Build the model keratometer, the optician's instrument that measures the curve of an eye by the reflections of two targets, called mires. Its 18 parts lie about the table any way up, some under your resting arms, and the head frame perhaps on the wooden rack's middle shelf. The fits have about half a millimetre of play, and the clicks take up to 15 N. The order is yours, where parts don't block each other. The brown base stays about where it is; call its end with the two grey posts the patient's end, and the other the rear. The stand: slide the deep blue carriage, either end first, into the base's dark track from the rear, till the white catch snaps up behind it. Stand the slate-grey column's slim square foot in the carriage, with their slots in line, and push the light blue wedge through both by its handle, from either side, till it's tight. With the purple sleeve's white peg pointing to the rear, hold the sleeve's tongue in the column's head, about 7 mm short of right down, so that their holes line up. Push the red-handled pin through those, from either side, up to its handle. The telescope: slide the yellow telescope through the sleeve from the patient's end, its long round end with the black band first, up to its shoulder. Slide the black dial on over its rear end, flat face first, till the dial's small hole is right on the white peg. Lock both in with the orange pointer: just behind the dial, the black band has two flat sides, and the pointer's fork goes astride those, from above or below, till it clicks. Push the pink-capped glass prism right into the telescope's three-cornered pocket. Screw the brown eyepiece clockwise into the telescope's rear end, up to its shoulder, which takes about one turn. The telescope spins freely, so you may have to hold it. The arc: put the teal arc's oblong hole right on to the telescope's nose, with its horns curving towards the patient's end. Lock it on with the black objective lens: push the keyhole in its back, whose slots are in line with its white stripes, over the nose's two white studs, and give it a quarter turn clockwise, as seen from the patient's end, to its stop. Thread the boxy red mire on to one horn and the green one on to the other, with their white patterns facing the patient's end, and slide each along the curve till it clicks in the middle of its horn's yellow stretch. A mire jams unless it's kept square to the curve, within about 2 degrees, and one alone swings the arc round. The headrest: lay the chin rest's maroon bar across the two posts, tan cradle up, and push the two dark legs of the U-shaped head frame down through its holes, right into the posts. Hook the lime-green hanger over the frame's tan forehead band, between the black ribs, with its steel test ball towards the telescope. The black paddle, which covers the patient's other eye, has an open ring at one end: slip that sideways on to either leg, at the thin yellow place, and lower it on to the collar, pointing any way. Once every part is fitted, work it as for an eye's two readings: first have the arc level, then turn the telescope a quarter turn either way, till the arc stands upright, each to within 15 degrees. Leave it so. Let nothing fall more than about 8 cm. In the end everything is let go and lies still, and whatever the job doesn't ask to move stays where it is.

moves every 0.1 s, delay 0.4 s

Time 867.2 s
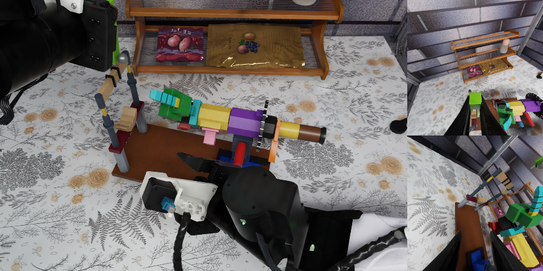C553 R489609314435532569537435566050 L470560343526536590595508470016

L500499502506499494490
L499500501505499494490
L498501501505499495490
L498501501505499495490
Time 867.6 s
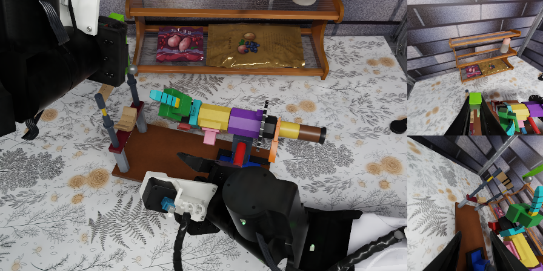C553 R489609314435532569537435566050 L472566344526533591596505471016

L497500501504499495490
L497500501504499496490
L496499501504499496490
L496500500504499496490
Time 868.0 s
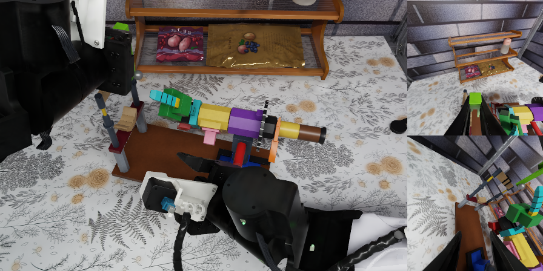C553 R489609314435532569537435566050 L472571345526531592596503472016

L496500500503499497490
L495498501503499497490
L495497501503499497490
L494498501503498497490
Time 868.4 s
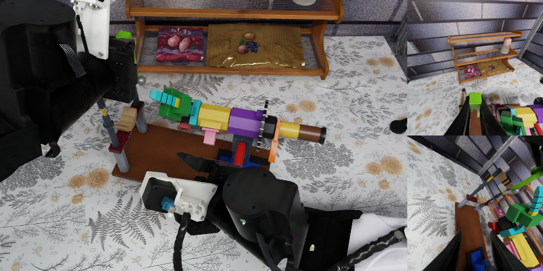C553 R489609314435532569537435566050 L473574346526529592596502472016

L494499501502499498490
L494499501
L494498501
L495499500
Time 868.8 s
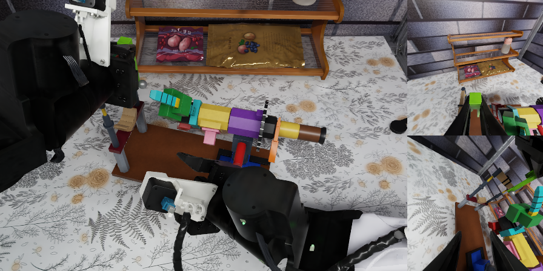C553 R489609314435532569537435566050 L473577346526528593596501473016

L495499500
L495498500
L495497500
L495496500
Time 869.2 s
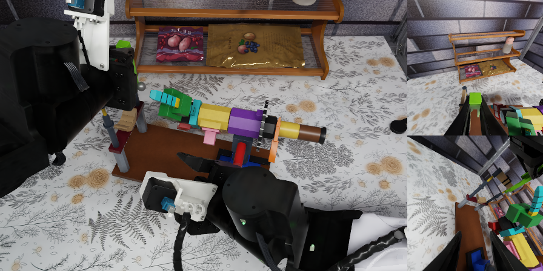C553 R489609314435532569537435566050 L472579346525527593597501474016

L495497499
L495497499
L496496499
L496495499
